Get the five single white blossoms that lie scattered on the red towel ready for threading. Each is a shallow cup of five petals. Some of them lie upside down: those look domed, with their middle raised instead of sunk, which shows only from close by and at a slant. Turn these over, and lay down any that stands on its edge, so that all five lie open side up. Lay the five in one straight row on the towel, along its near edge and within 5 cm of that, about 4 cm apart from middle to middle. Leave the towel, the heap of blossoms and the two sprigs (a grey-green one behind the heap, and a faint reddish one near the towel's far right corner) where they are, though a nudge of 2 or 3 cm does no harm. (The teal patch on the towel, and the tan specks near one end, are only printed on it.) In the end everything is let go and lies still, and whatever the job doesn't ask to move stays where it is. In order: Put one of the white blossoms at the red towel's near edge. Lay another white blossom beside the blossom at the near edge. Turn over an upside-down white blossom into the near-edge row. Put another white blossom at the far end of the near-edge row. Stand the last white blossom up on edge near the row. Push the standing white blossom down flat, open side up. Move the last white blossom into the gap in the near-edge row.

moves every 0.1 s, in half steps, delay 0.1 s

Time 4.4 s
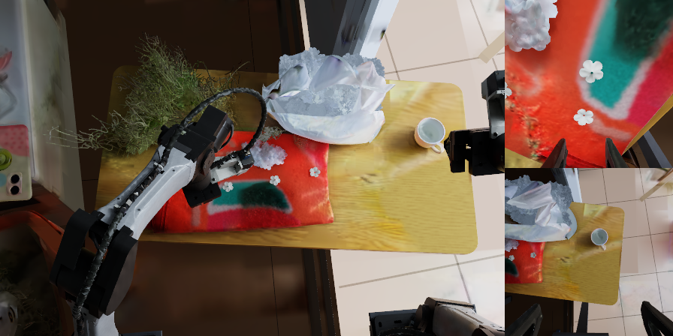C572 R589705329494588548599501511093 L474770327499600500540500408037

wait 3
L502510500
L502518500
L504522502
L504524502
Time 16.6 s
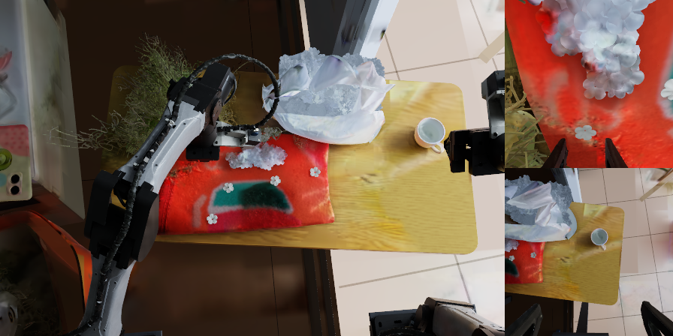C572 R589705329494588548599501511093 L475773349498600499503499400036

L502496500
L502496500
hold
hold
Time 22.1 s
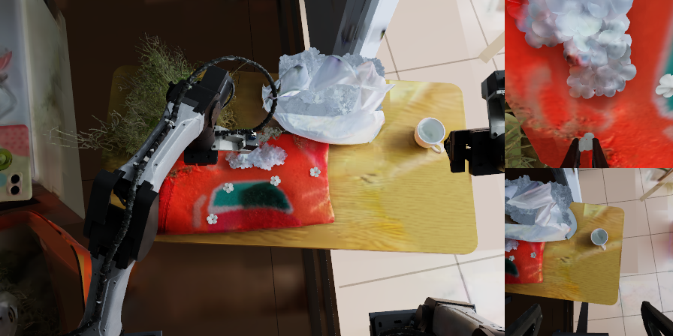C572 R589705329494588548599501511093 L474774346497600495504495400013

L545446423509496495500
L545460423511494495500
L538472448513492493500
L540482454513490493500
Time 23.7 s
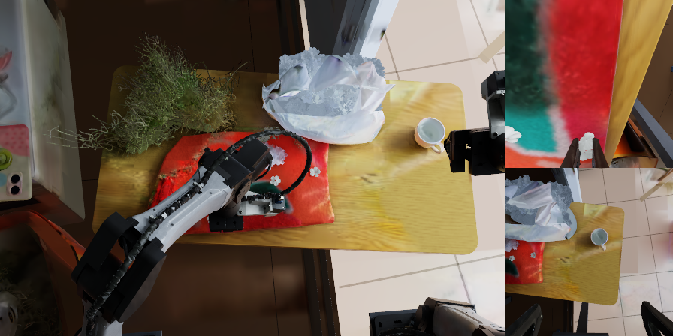C572 R589705329494588548599501511093 L487776313496600493506493400013

L519494510513498491500
L517494512513498491500
L517490512513498493500
L515488512513498493500
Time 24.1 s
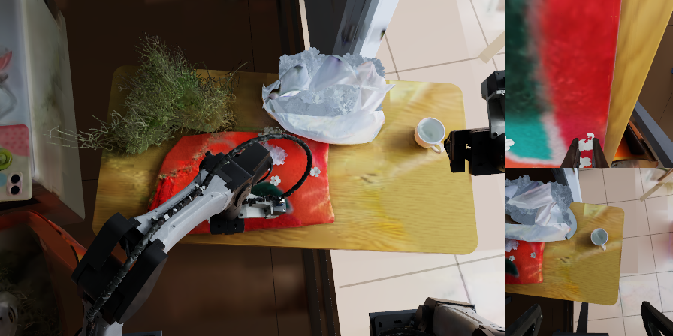C572 R589705329494588548599501511093 L487777313496600494507494400013

L515486512511498493500
L515486512511498493500
L513486512511498493500
L513488510511498495500
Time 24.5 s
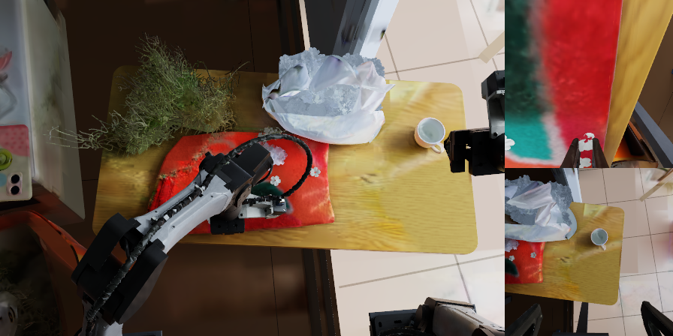C572 R589705329494588548599501511093 L487777313496600494507494400013

L509490509508500497500
L503492506
L497496506
L496498504
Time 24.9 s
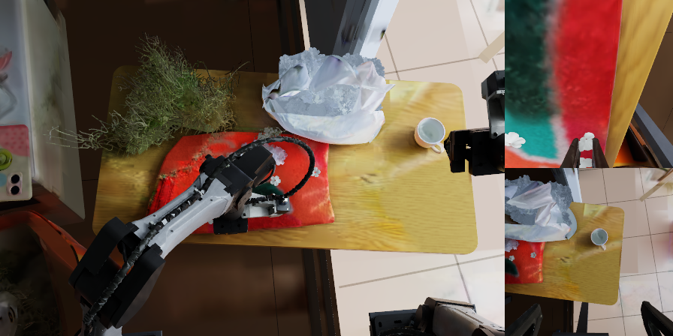C572 R589705329494588548599501511093 L489776314499600498507498400013

L496500504
hold
hold
hold
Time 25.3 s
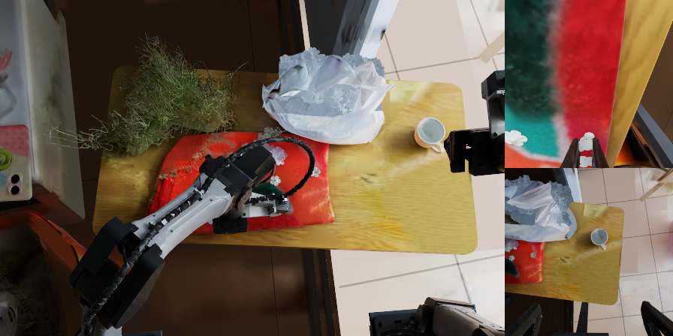C572 R589705329494588548599501511093 L489776314499600499507499400013

hold
L500498500500500500523
L500500500500500500523
L500500500500500500514
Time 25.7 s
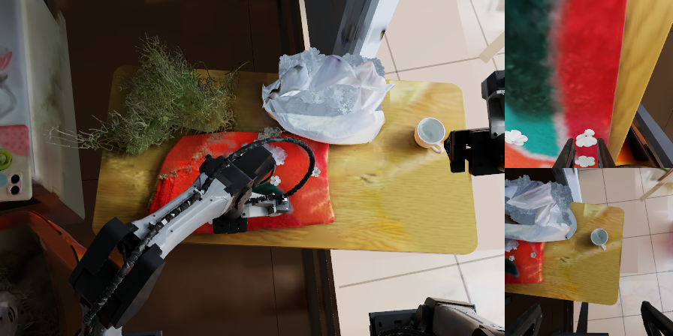C572 R589705329494588548599501511093 L489776314499600499507499400029

hold
hold
hold
L500482500499502506500
L498466500499504512500
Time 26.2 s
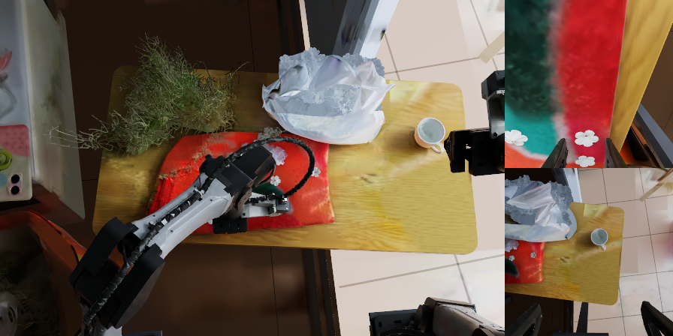C572 R589705329494588548599501511093 L489775314498600499507499400036

L497452524499508522500
L495450542498512530500
L488482547494514538500
L475518537489514541500
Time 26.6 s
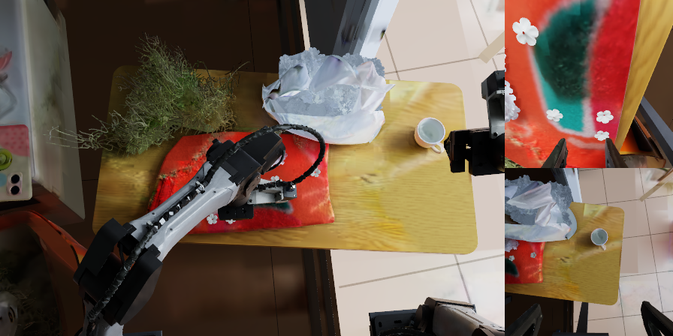C572 R589705329494588548599501511093 L491766320496600504506504400036

L465536522485512541500
L466532514486510533500
L474526515489510527500
L478524514491508523500
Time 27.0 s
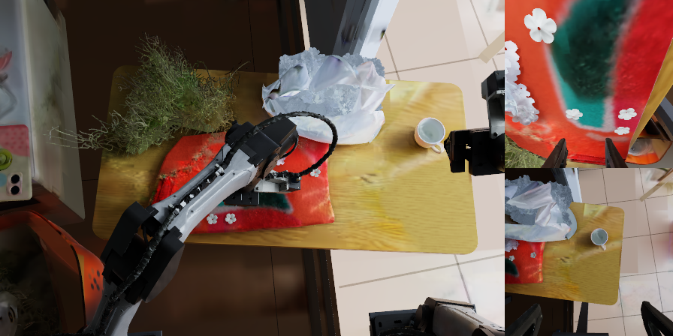C572 R589705329494588548599501511093 L491767327480598503500503400036

L478530512491508523500
L479534510491506523500
L479534510491506521500
L483532510491506521500
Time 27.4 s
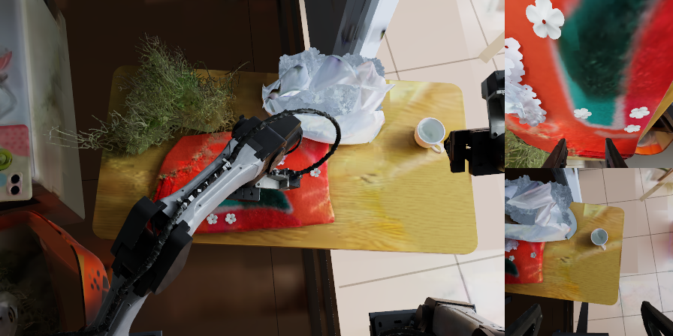C572 R589705329494588548599501511093 L490768329474596503497503400036

L483528508492506519500
L484526502490506515500
L484524496490504513500
L485522494491504511500
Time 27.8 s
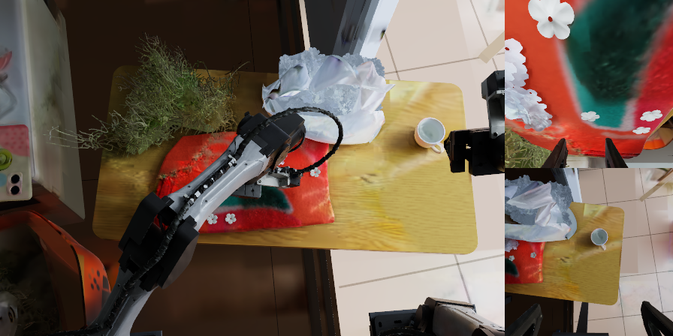C572 R589705329494588548599501511093 L490769331470595504496503400036

L487522494491502509500
L488522497491502509500
L488520497493502507500
L492512497495502505500
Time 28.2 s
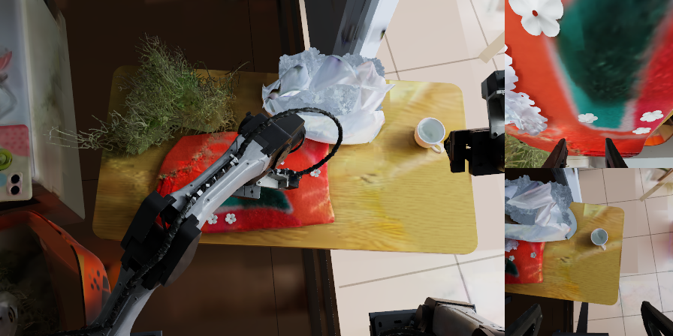C572 R589705329494588548599501511093 L489771331467594502494500400036

L494502499
L494500499
hold
hold
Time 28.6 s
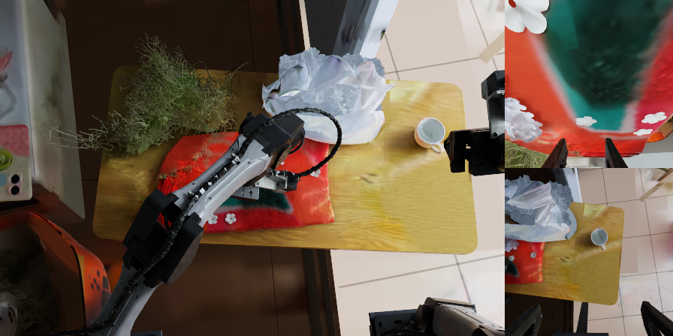C572 R589705329494588548599501511093 L488772331466594501493499400036

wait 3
L500508498
L498514498
L496518498
L496522500
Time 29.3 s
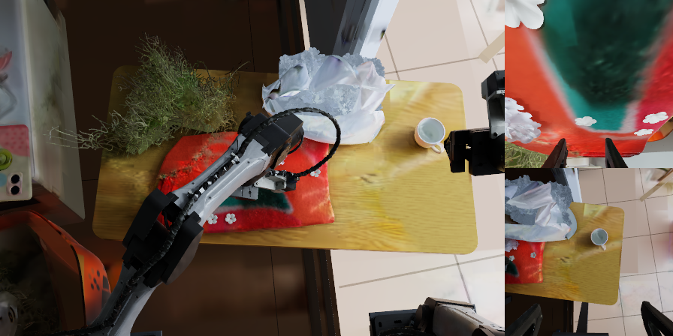C572 R589705329494588548599501511093 L487773330465594500494498400036

L500522502
L504518504
L503512506
L505508507
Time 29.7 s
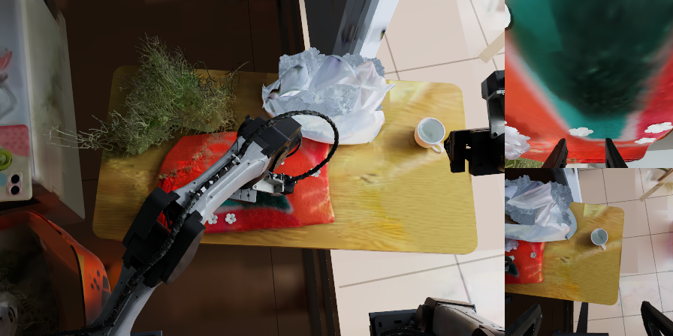C572 R589705329494588548599501511093 L487775330465593500494497400036

L504506504
L502506502
L502506502
L502504502
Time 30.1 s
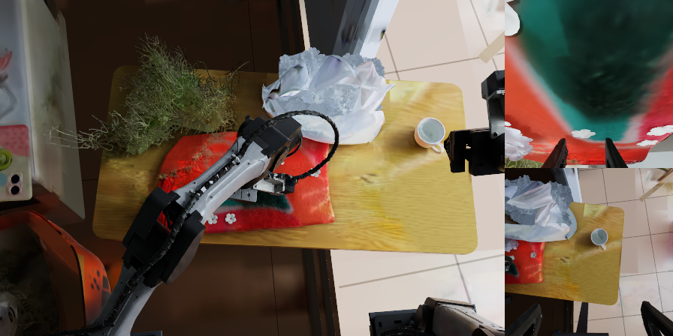C572 R589705329494588548599501511093 L487776330465594500494498400036

hold
hold
hold
hold
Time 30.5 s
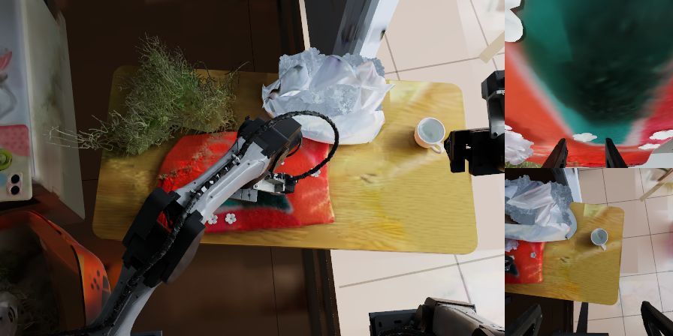C572 R589705329494588548599501511093 L487776330466594501494499400036

hold
L498504500
L498506500
L500508500
L500510500
L500512500
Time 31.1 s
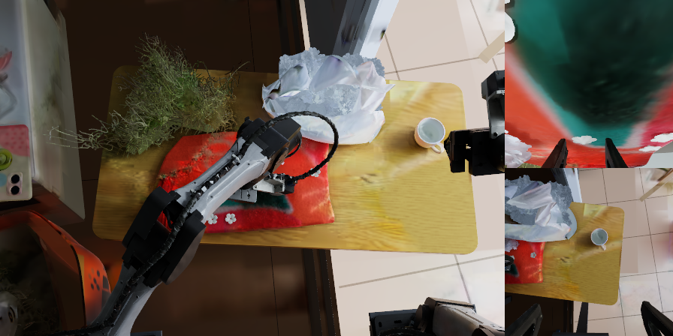C572 R589705329494588548599501511093 L487777330465594501494498400036

L500500500
hold
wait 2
L500500500500500500474
L500502500500500500474
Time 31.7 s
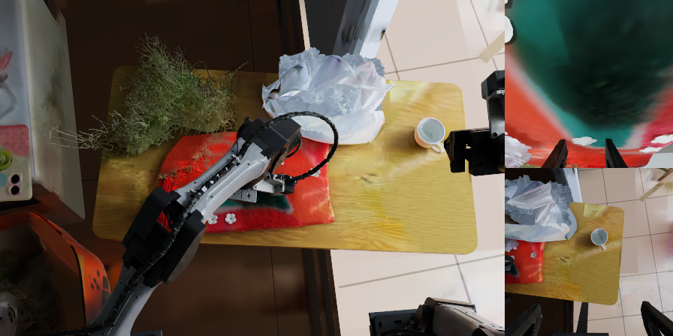C572 R589705329494588548599501511093 L487777330465594501494499400031

L502504498500500500485
L502504496
L502502496
L502502496
L502502496498500498507
hold
L502484498
L502466498
L502450498503494492500
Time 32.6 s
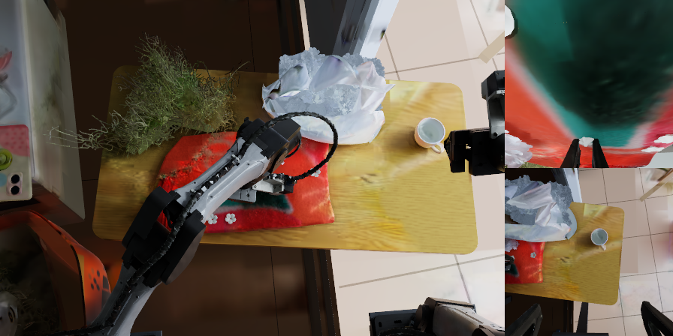C572 R589705329494588548599501511093 L487777331465594502493499400013

L502436500510490485500
L504426502519482472500
L505416505527476461500
L513424512534470454500
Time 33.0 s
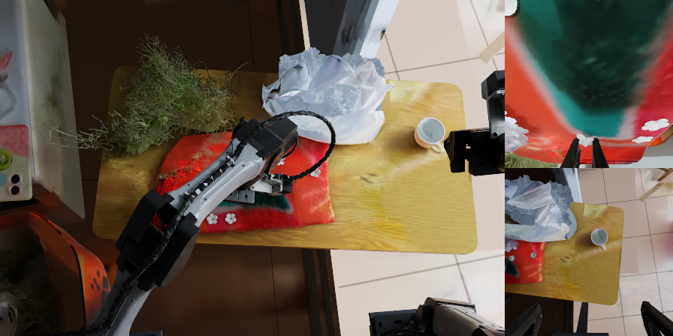C572 R589705329494588548599501511093 L486773329469595501497500400013

L522440517536468450500
L526454517536468450500
L530458518538468450500
L534458522538468448500
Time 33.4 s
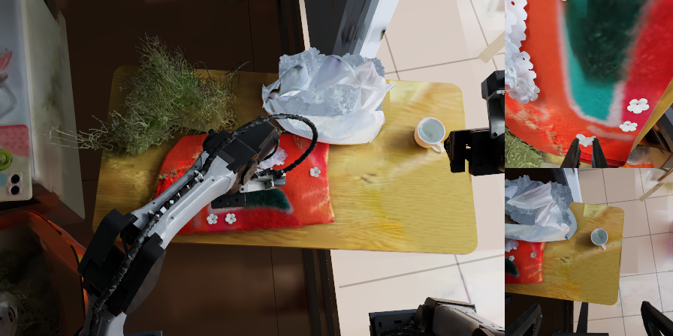C572 R589705329494588548599501511093 L484767326486599510512512401013

L537452527543466445500
L541454527543466443500
L541456527543466443500
L545456527543466443500
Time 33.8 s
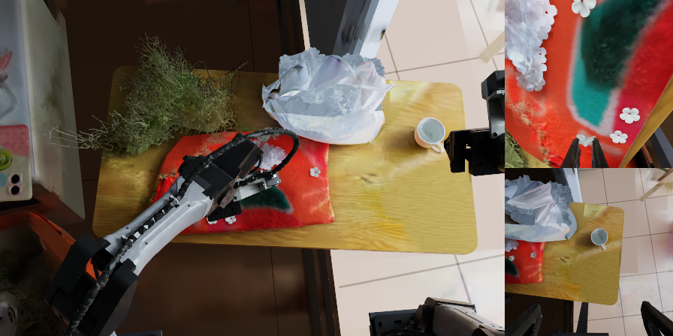C572 R589705329494588548599501511093 L485766324503597523529521407013

L547456530543466443500
L551452528545466441500
L553448526545468441500
L556444523547468439500
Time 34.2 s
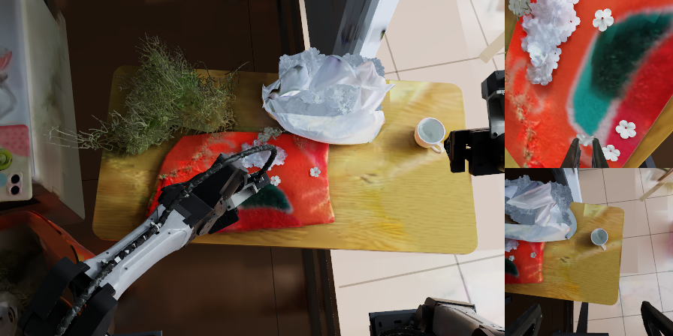C572 R589705329494588548599501511093 L486768322516592537548526416013

L555440525547468439500
L555436525549466439500
L555432525549464439500
L560430517552464438500
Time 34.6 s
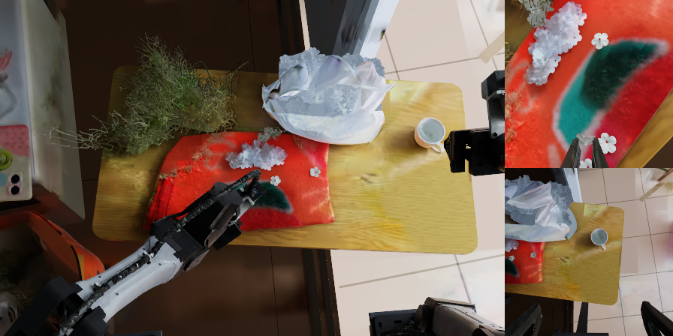C572 R589705329494588548599501511093 L489769319527583549561525425013

L564430508550462435500
L557432511550460433500
L548434518550458431500
L537444531550456431500
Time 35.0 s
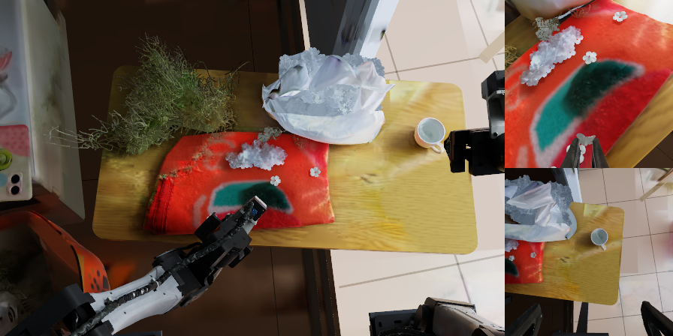C572 R589705329494588548599501511093 L495770313535566567575523439013

L528456532548458433500
L525456531548458431500
L525450531549460427500
L525444529542468436500
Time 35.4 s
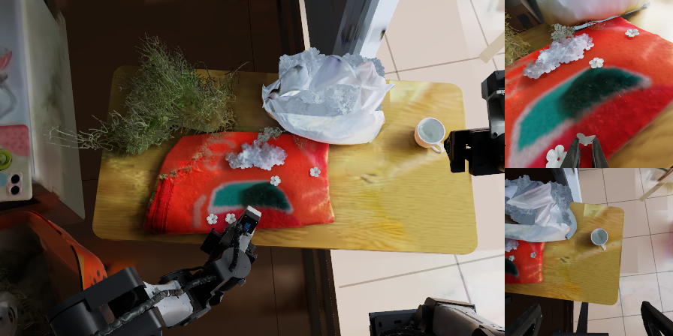C572 R589705329494588548599501511093 L497775314533548581588517455013

L517452524530478451500
L512460518520486466500
L511464513515492474500
L511470511513494477500
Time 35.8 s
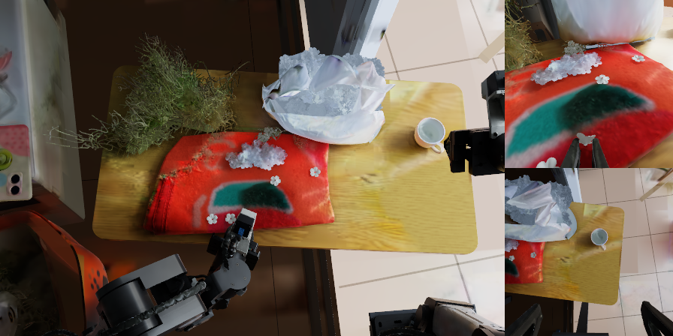C572 R589705329494588548599501511093 L498775316532534589593508464013

L509476509511494479500
L509480509510494483500
L507484507508494485500
L507488507508496487500
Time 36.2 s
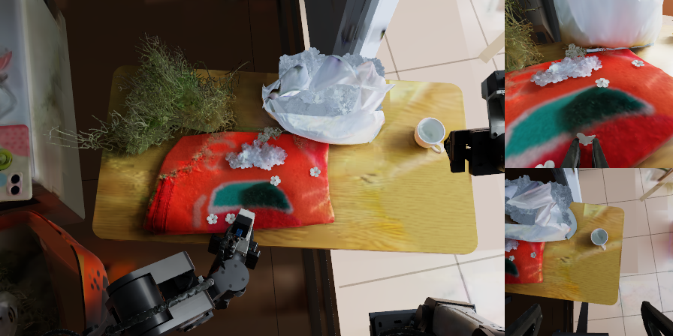C572 R589705329494588548599501511093 L499775316533530590593505464013

L507488507505496489500
L507488505505496491500
L507488505505496493500
L507488505505496493500
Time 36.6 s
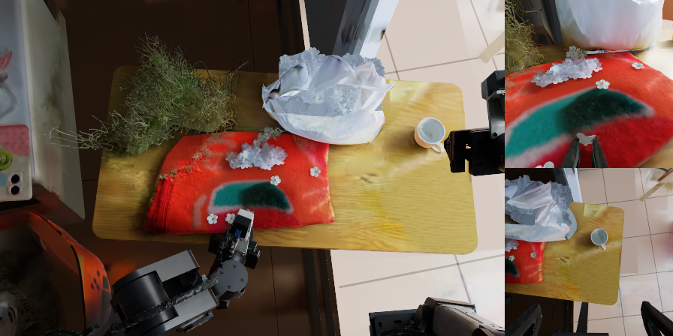C572 R589705329494588548599501511093 L499775316533529590594504465013

L507488505505496493500
L507488505505496493500
L507490505503498492500
L508490503503498492500
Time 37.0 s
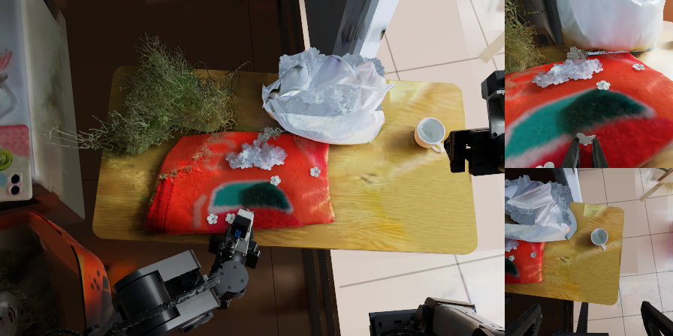C572 R589705329494588548599501511093 L499775316532528590594503466013

L508490503503500494500
L506492503
L504492500
L502494500
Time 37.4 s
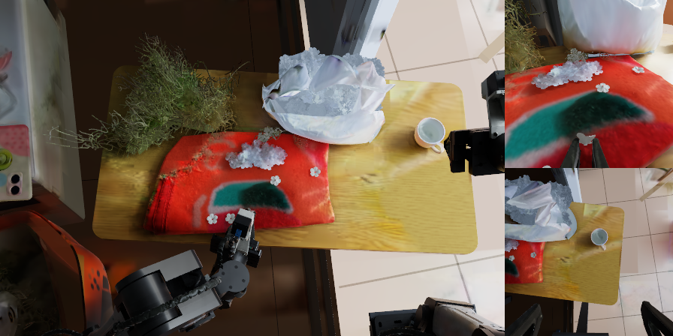C572 R589705329494588548599501511093 L499774317532527591594502467013

L502494500
L502496500
hold
hold
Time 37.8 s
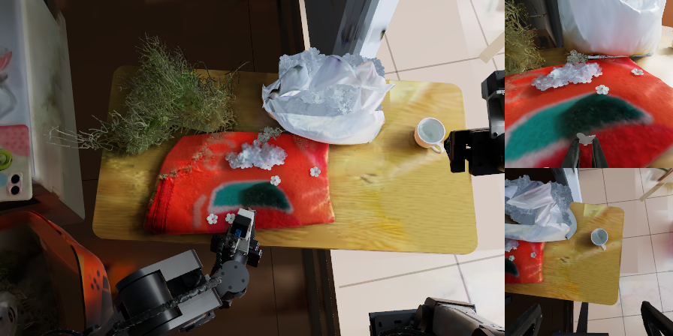C572 R589705329494588548599501511093 L499774317532526591594501467013

hold
hold
L500500500500500500521
L500500500500500500521
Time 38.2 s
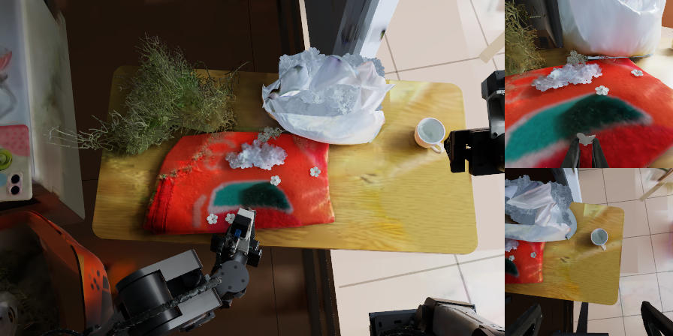C572 R589705329494588548599501511093 L499774317532526591594501467017

L500500500500500500513
hold
hold
hold
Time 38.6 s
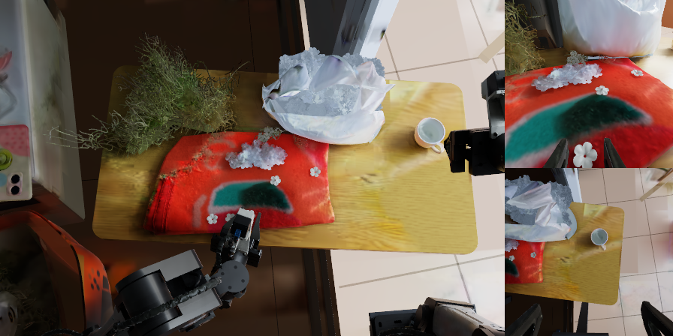C572 R589705329494588548599501511093 L499774317532526591594501467034

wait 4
L500484500496500502500
L500468500494500501500
L494454499490498503500
L488450499488498503500
R475518505496488498460 L480474498483496508540
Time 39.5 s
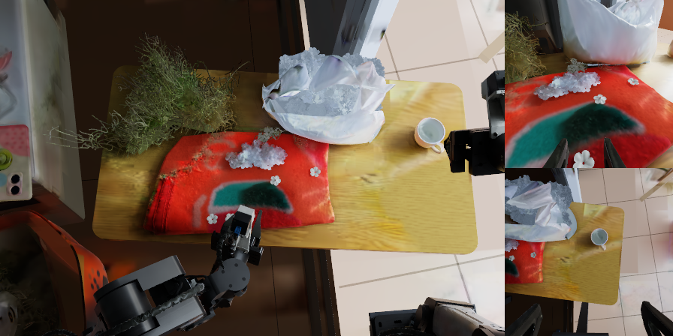C572 R589705329494588548599501511093 L500767317533525591594499467034

R453536508493478493460 L474498495480498514540
R440548513489472491462 L472512497480498516540
R440556515489470489482 L468506498482496514520
R445558522491470487490 L466498500483496510511
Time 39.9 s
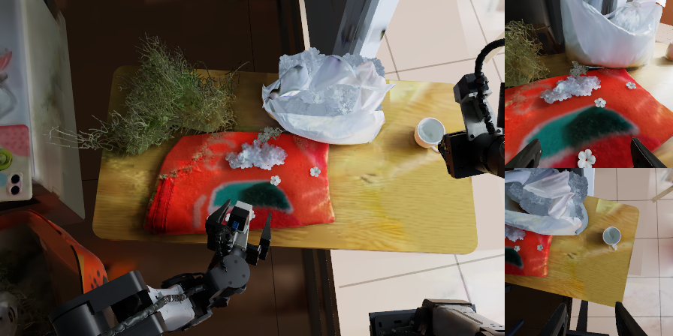C572 R582709329490589544598501521046 L499763316532531590594499467083

R447558520491470487500 L466492500485496508500
R447558522491470487500 L464488502485496506500
R445560522491468487500 L460490499485496508500
R447560520493470487500 L462492499485496508500
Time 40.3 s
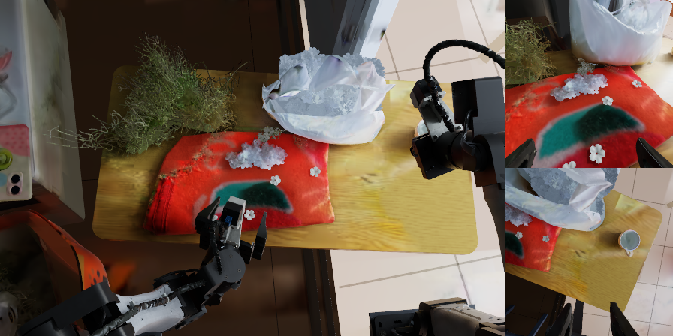C572 R571719332487593536592497540037 L495760316530537588595499468093

R447564520491468487500 L458496499485496508500
R447566520491468487500 L456504497483496508500
R449562520491468487500 L454506497485496508500
R448568516491466487500 L450498496485498506500
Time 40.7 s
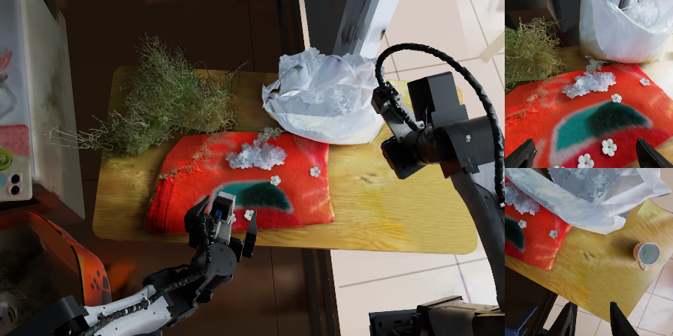C572 R561728334487595528583495555037 L490758317528542587595499470093

R448570516491466487500 L444492493485498506500
R452568512491466487500 L442490493485498508500
R452572514491466487500 L435488488483498510500
R452574512489464487500 L427492487480500512500
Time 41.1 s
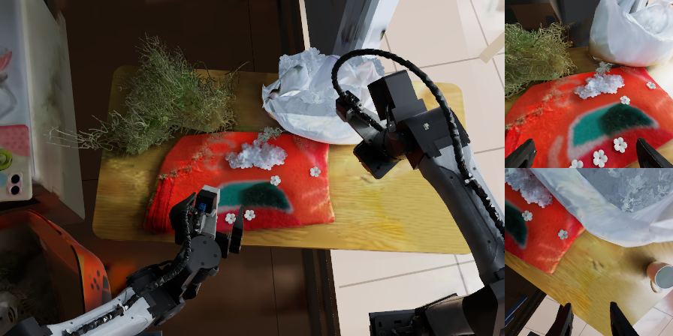C572 R553737336488597522573494568037 L484754317527544586596497472093

R454572511489466487500 L427490487480500512500
R457572509489466487500 L425482487482502512500
R461570509491466489500 L423480485482504514500
R461568509491466489500 L419472486482504512500
